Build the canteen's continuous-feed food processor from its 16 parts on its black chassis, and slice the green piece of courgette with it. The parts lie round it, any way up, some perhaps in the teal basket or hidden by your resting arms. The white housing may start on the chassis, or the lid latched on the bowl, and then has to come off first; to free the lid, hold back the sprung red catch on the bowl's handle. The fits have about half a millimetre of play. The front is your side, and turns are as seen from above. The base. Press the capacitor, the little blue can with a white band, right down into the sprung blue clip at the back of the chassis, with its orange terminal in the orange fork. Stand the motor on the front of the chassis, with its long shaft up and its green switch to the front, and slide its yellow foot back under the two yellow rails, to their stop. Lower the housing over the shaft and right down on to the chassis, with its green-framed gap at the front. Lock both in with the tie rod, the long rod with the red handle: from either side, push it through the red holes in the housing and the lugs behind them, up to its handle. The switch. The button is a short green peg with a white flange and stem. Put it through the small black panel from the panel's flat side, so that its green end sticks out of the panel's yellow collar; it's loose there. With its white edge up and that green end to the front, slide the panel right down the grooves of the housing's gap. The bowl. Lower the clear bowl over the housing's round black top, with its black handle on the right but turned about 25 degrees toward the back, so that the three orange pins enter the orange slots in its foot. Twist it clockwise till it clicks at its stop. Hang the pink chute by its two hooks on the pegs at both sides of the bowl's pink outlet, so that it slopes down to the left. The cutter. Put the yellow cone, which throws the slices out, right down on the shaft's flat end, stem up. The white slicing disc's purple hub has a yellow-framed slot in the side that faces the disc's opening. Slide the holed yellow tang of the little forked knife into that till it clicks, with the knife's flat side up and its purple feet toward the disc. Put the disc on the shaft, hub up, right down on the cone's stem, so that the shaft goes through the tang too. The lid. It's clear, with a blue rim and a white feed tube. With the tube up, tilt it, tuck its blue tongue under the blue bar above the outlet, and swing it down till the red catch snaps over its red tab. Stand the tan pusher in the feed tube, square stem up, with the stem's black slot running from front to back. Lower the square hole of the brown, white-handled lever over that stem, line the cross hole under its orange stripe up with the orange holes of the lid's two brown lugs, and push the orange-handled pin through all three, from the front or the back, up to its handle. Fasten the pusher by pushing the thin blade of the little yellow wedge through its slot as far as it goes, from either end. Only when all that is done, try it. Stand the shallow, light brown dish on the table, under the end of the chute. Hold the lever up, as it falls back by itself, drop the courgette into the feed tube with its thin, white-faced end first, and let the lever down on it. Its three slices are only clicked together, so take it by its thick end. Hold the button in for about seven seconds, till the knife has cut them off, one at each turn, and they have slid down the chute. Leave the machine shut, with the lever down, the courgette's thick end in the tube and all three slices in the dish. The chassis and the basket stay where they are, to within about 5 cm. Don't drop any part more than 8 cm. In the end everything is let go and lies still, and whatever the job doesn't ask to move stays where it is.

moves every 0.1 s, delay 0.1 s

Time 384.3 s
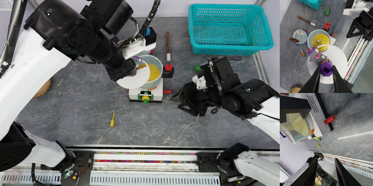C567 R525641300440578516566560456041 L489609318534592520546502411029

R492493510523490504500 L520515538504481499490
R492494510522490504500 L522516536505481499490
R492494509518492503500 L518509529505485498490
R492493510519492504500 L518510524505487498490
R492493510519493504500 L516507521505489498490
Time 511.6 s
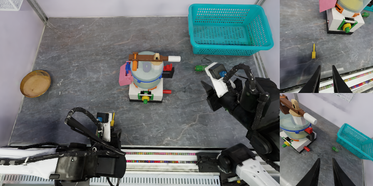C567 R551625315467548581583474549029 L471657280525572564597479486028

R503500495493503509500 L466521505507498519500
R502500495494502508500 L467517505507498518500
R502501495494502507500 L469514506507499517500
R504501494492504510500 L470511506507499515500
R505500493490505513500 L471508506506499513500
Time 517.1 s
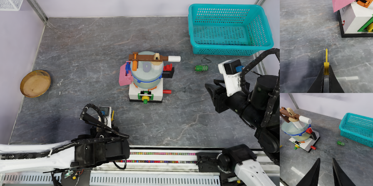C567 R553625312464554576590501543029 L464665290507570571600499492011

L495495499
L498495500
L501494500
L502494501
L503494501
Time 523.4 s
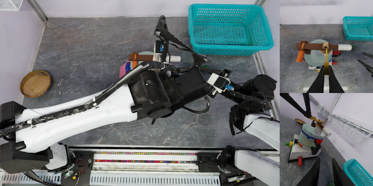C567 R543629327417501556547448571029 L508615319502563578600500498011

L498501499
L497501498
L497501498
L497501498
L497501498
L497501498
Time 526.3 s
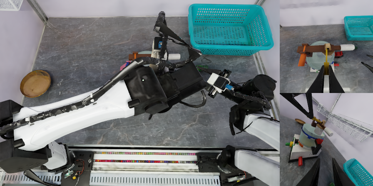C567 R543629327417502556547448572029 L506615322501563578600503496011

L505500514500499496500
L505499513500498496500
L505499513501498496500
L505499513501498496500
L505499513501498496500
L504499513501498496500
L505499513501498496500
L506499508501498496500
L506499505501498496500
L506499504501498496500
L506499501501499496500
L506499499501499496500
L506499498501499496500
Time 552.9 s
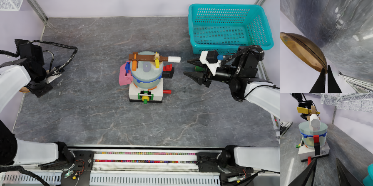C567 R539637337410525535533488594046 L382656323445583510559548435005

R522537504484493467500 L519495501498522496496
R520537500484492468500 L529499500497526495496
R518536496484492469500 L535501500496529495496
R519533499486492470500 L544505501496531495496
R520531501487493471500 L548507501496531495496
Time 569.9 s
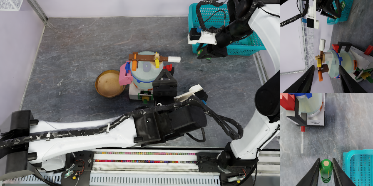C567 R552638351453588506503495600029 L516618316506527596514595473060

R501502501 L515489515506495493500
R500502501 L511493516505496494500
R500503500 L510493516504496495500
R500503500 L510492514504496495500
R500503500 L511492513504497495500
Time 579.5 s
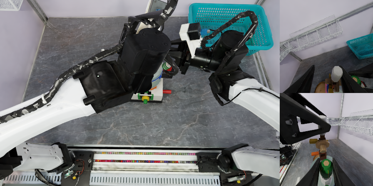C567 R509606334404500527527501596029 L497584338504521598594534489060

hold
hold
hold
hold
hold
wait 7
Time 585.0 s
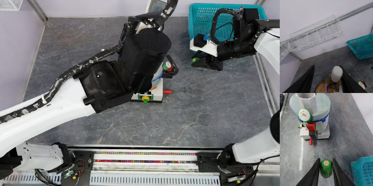C567 R545636341433573514512493599029 L496584338504521598594534489060

R515536509496496481500
R514539510496496480500
R513541510496495478500
R510534509497496481500
R510537510496496479500
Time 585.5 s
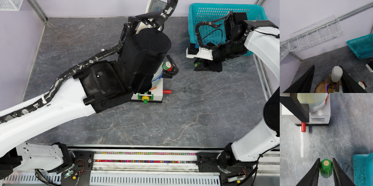C567 R552650344451587508507495600029 L496584338504521598594534489060

R511537510497496477500
R509530508497496481500
R508530506496496480500
R509526506497497480500
R507524506497497481500
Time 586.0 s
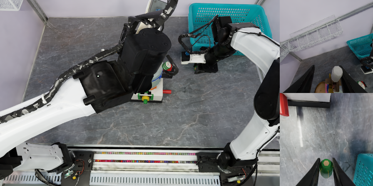C567 R555662348472596505502495600029 L496584338504521598594534489060

R506523503496497480500
R506520501495498480500
R505518500495498481500
R504514498495499485500
R504513496496500489500
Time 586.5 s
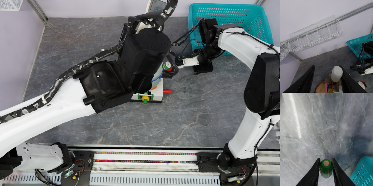C567 R557668350493600503496497600029 L496584338504521598594534489060

R503513496496501493500
R501511496496501495500
R499514495496500496500
R499517494495500497500
R498516493495500497500
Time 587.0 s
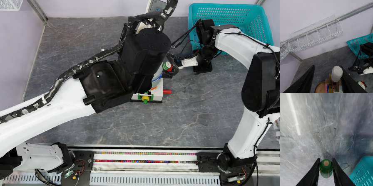C567 R558669351498600504497496600029 L496584338504521598594534489060

R498515491494500497500
R499513490494500497500
R498512489494500497500
R498512489494500498500
R498513489494500498500
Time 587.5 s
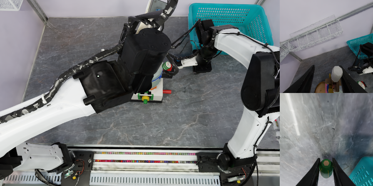C567 R558670352499600505497495600029 L496584338504521598594534489060

R499511490494499498500
R500507492495500498500
R501502495497500499500
R501499497
R501500497
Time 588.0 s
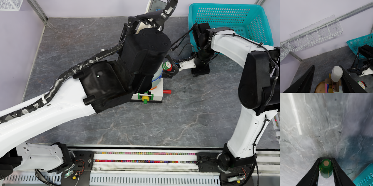C567 R557673350500600501497499600029 L496584338504521598594534489060

R501500497
R501500497
R501499498
R500499500
hold
R500499503
R499499503
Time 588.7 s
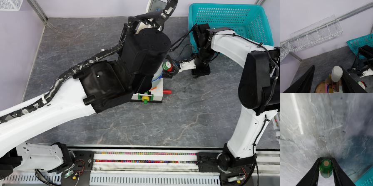C567 R558673348501600498497502600029 L496584338504521598594534489060

R499500504
R499499504
R499499504
R499499504
R499500503
R500500503
R499499503
R500500501501500500516
R501500499499500500516
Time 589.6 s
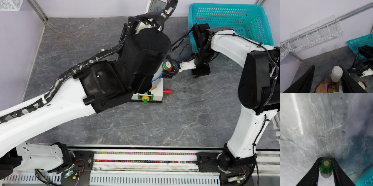C567 R558673348501600498497502600031 L496584338504521598594534489060

R501492498499500500511
R501483497
R501475497
R501470496
R500463492500502508500
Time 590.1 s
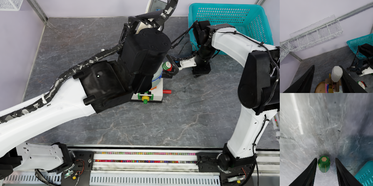C567 R557670350501600499497501600044 L496584338504521598594534489060

R498457488501504516500
R490447483502504523500
R485439481504504527500
R475436475503503529494
R468437470502502530494
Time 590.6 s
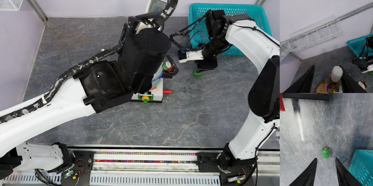C567 R555655348482598503502497600043 L496584338504521598594534489060

R462439466500500531500
R459441464500500532500
R457444465499500532500
R455447466498500532500
R455453470498499533500
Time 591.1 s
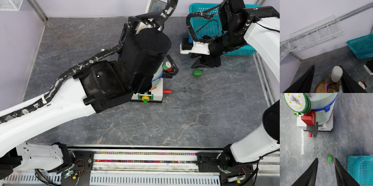C567 R543635340451587509504492600039 L496584338504521598594534489060

R453460471498497533500
R461472478499497528500
R469479486500498523500
R477483492501498519500
R481485494502498516500
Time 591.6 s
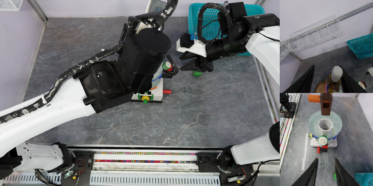C567 R530627333428569506504496600039 L496584338504521598594534489060

R483485493502498515500
R483486492502498515500
R486485492503498513500
R489485493503498510500
R492484493503498508500
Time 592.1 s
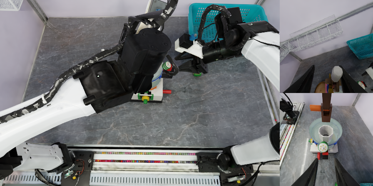C567 R526628333421561505504497600039 L496584338504521598594534489060

R493485493502498507500
R494486492502498506500
R494487492502498506500
R495489493501499505500
R497493495500499503500
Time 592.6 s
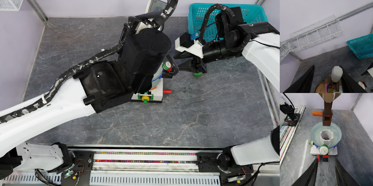C567 R525625333418558506503494600039 L496584338504521598594534489060

R499497498
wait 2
R500502500
R501502500
hold
R501502500
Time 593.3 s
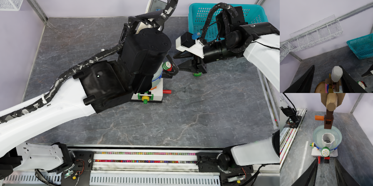C567 R524623332417555506503494600039 L496584338504521598594534489060

hold
hold
hold
R500501502
hold
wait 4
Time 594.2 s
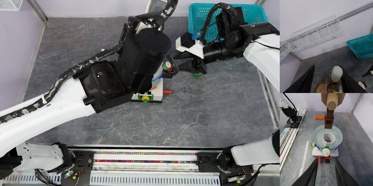C567 R524624331417556505503495600039 L496584338504521598594534489060

hold
hold
hold
hold
hold
hold
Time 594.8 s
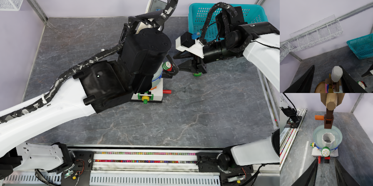C567 R524623332417556505503495600039 L496584338504521598594534489060

hold
R497504500
R494507500
R491509500
R490513499
R491515499
R492515499
R493513500
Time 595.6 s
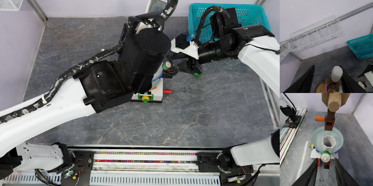C567 R520625332417555505501493600039 L496584338504521598594534489060

R493513500
R494512500
R494513500
R494513500
R495513500
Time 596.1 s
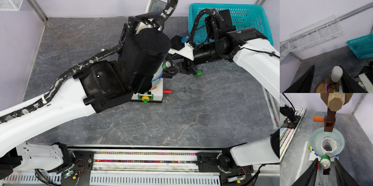C567 R517626332417555505501492600039 L496584338504521598594534489060

R498512499
R500510499
R501509499
R501509498
R501509498
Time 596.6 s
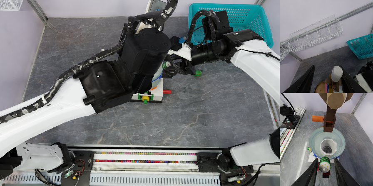C567 R516628333417555505502493600039 L496584338504521598594534489060

R501507498
R500503499
hold
hold
hold
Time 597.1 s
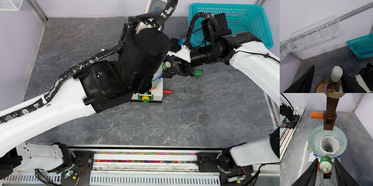C567 R516630332417556505503495600039 L496584338504521598594534489060

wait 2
R500500500501500501495
R500499500501500501495
R500499500501500501495
R500497500501500501495
R500497500
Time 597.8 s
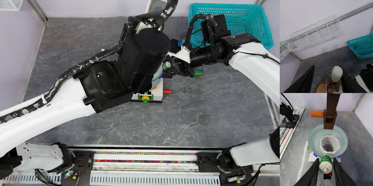C567 R516630332417556506503495600032 L496584338504521598594534489060

R500497499
R500497499
R500497499
R500497499
R500497499500500501495
R500497499500500501495
R500497499500500501495
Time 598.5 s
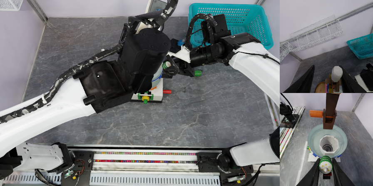C567 R517630333417556506503494600027 L497584338504521598594534489060

R500497499500500501495
R500498499
hold
R500500500500500500508
hold
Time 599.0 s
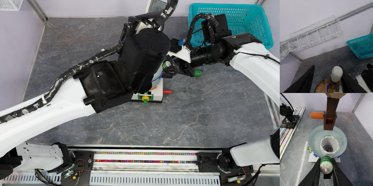C567 R516630332417555506503494600025 L497584338504521598594534489060

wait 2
R504494501
R508487501
R517479500
R525472499
R534480504499503496500
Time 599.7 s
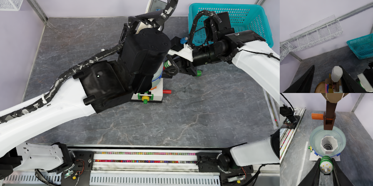C567 R519627332417556506504495600025 L497584338504521598594534489060

R539491508498507491500
R532500506497506490500
R529513513496508487500
R527523520495510485500
R525527522495510486500
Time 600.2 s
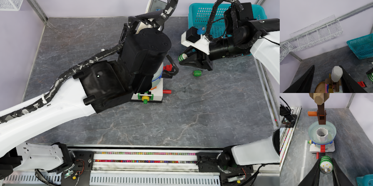C567 R531623335421560512512496599025 L497584338504521598594534489060

R522536527494511485500
R519540530495512485500
R516539532496512486500
R514542533496513486500
R511546533496513486500
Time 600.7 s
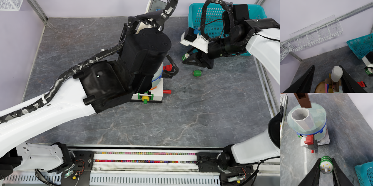C567 R536634343431571516523501597025 L497584338504521598594534489060

R510546531496513486500
R508550530495513486500
R505552528495513486500
R504550526495513486500
R505552525495514485500
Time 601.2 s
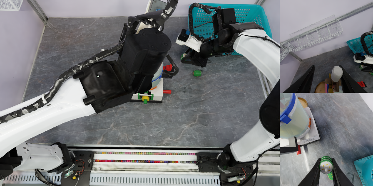C567 R539648352443580521537503593025 L497584338504521598594534489060

R505550523495514485500
R505547521496513486500
R505535516498510489500
R506529514499510489500
R506526511499509490500
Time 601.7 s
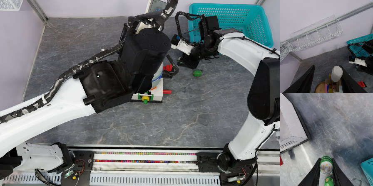C567 R539662357455587522549504587025 L497584338504521598594534489060

R504529509498509489500
R504531506497508490500
R505529505497507490500
R506524505498505492500
R506522504499504493500
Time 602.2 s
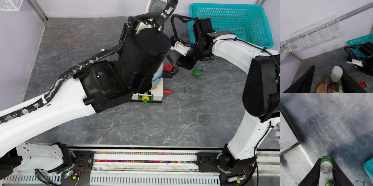C567 R539667359463590523557502582025 L497584338504521598594534489060

R505521504499502494500
R504522503499502494500
R504523502499501495500
R504521501499501495500
R503518501499500495500
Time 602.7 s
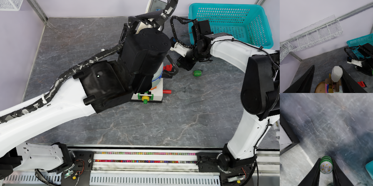C567 R539670360464590524558502581025 L497584338504521598594534489060

R503516502499500495500
R503515502499500495500
R503514502500500495500
R503513502500500495500
R503511502500500496500
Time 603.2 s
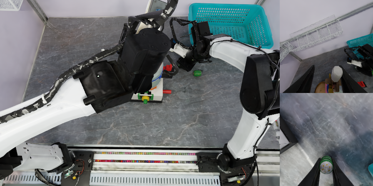C567 R539672360465591523559501581025 L497584338504521598594534489060

R503508501500500497500
R502503501
R502502501
R502502500
R501502500
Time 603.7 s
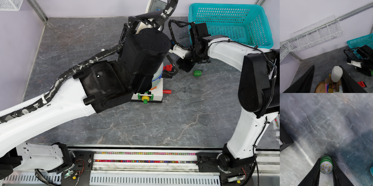C567 R540673360467592524559500581025 L497584338504521598594534489060

R501502500
R501502499
R501501499499500500514
R500500499499500500513
R504493496499500501508
R507486493
R509479491
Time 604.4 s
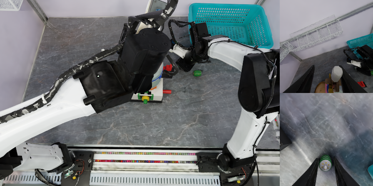C567 R540673361468592525559499581037 L497584338504521598594534489060

R510472488
R512466487497494496500
R514460488498488492500
R516458490498483488500
R519459487498480486500
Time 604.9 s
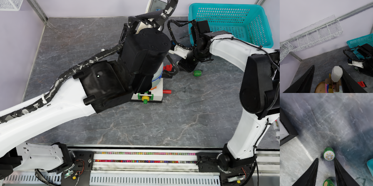C567 R543669357473595518553499585037 L497584338504521598594534489060

R522467481496479485508
R524474476495479484508
R525479475494478484500
R525482477494478484500
R519481485496484489500
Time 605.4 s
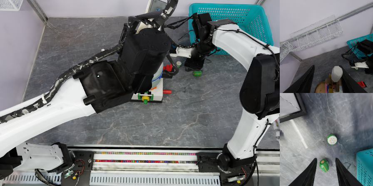C567 R550663353489599507529496596045 L497584338504521598594534489060

R517486487497485490500
R515490488497486490500
R514492488497486491500
R510494489496488492500
R507497490496489492500
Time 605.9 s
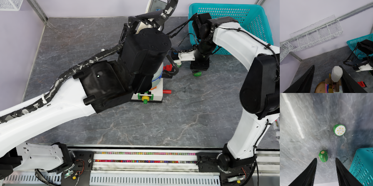C567 R555662351501600504511496599045 L497584338504521598594534489060

R505499490496489493500
R505502491495490493500
R505504491495491493500
R505502491495494495500
R503499491496496497500
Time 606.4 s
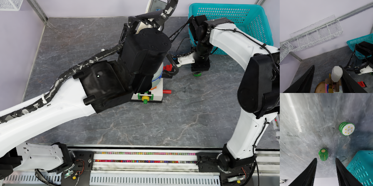C567 R557664350510599503499497600045 L497584338504521598594534489060

R502496492496498499500
R502496492496498500500
R501496491496499500500
R501496492496499500500
R501496493
